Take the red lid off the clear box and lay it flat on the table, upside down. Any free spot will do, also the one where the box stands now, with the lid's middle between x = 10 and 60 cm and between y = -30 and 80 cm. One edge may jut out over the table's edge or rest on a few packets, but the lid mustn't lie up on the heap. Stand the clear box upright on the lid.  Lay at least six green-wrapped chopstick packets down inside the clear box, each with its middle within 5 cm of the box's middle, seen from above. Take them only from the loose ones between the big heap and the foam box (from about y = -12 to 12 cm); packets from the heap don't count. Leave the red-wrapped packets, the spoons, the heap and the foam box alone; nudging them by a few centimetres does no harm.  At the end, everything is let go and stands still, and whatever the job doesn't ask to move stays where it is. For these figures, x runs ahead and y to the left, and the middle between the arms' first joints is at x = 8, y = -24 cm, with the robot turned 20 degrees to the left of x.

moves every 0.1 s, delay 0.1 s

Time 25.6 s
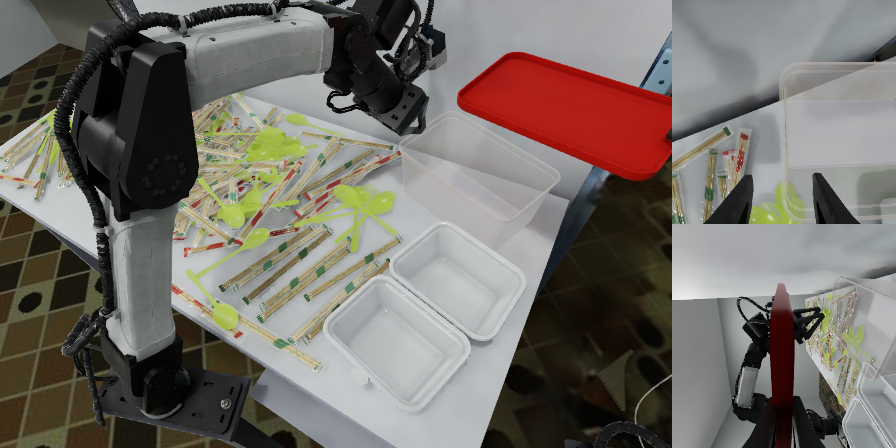C553 R581580332430506571502600494012 L522612382547583530560495420041

L517524507
L514522508
L510518509
L508514509
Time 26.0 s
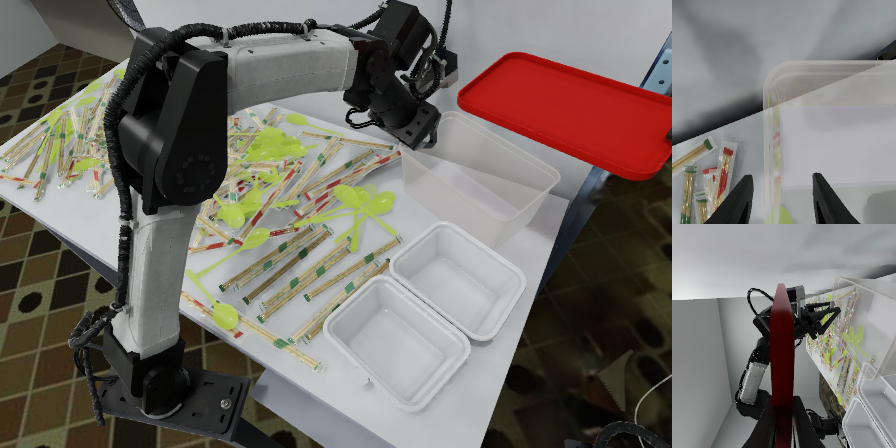C553 R581580332430506571502600494012 L527622383546584529560494420041

L506509507
L505506505
L503502503
L502500502
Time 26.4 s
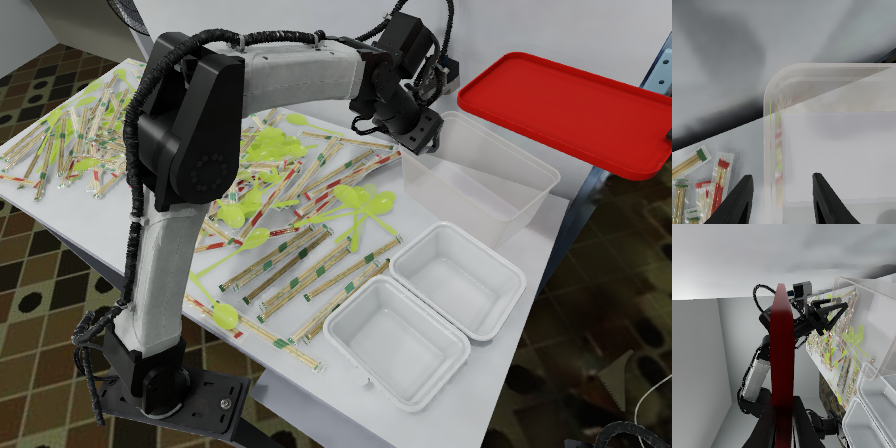C553 R581580332430506571502600494012 L529625385547583530561494421041

hold
hold
L500501500500500500460
L500501500500500500460
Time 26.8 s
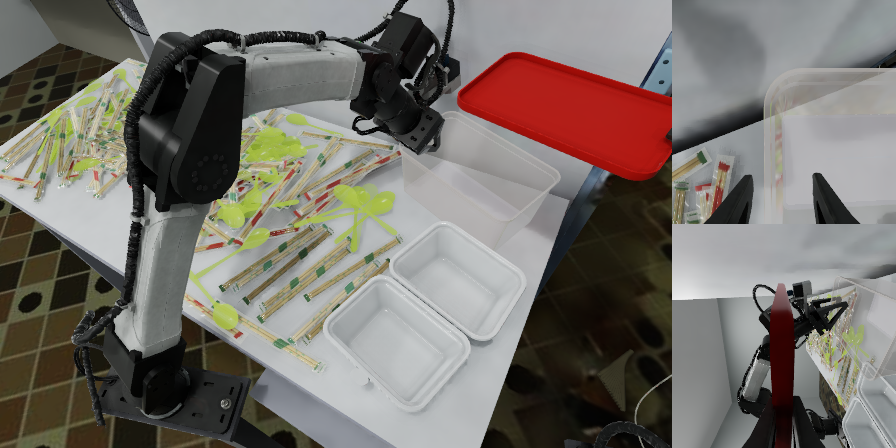C553 R581580332430506571502600494012 L529625385547583530561494421030

L500501500500500500483
L500502500
L499502500
L499502500
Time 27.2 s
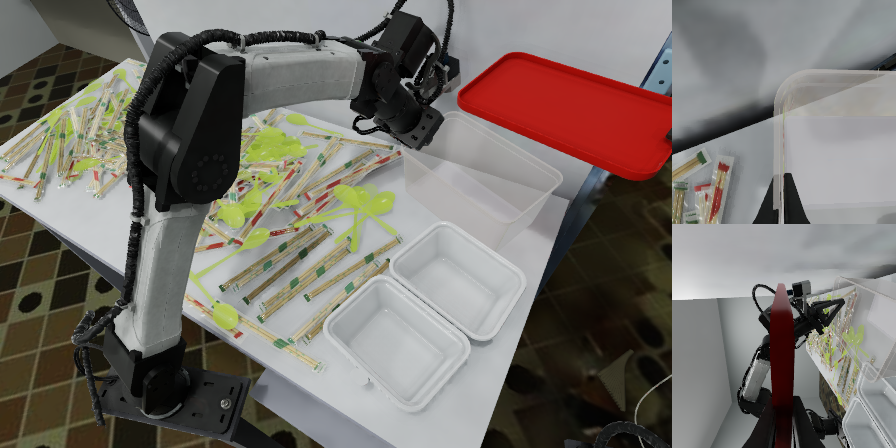C553 R581580332430506571502600494012 L530625386548583530562493421003

L497492501
L494482502
L490464504499501500499
L484448505
L480437504497500499499
L474433503495499499499
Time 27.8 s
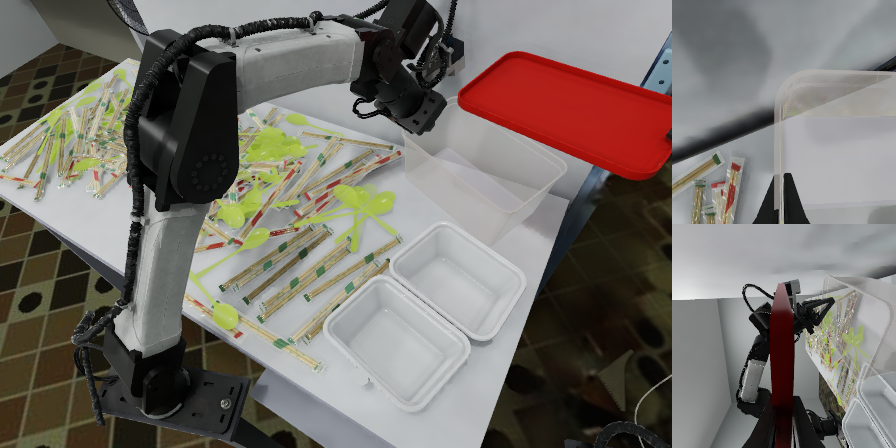C553 R581580332430506571503600494012 L530615388548582532561496420002

L460447503494496499499
L450462502492494499499
L435484503491490500499
L425485506493487499499
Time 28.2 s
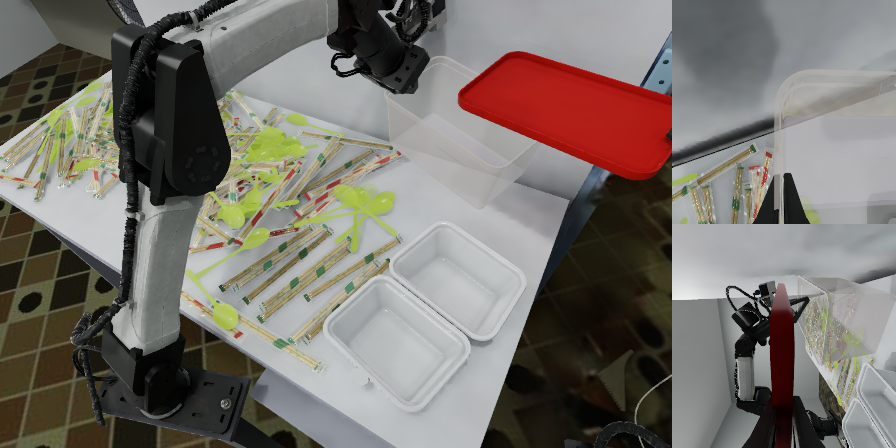C553 R581580332430506571503600494012 L520604395545582535565496425002

L423481508497486496499
L427475511500485495499
L440472511502487493499
L453471511504489493499
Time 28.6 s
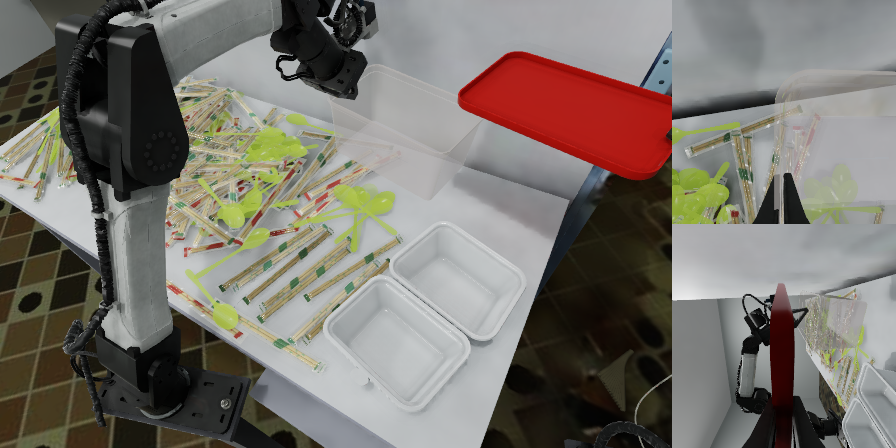C553 R581580332430506571502600494012 L495607400535587536578494437002

L468473506504493493499
L479474501504496493499
L489473497504498493499
L495472494504499493499
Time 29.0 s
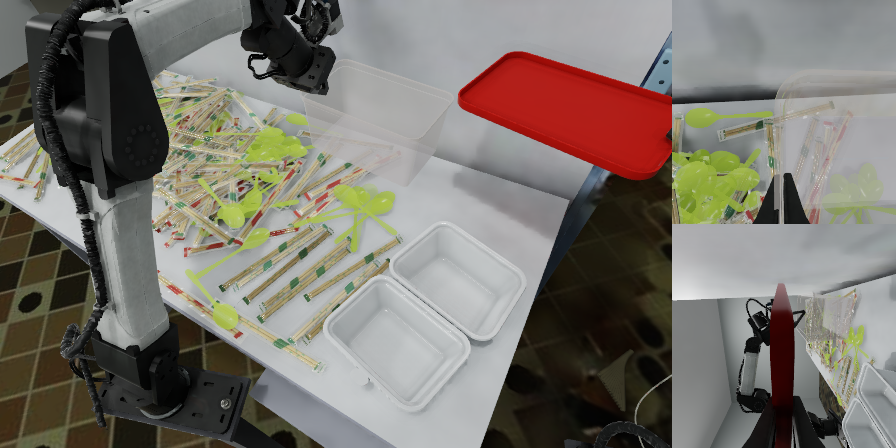C553 R581580332430506571502600494012 L485608404532586539583495444002

L498470494504500493499
L498470494504500493499
L498470494504500493499
L498470494504500493499
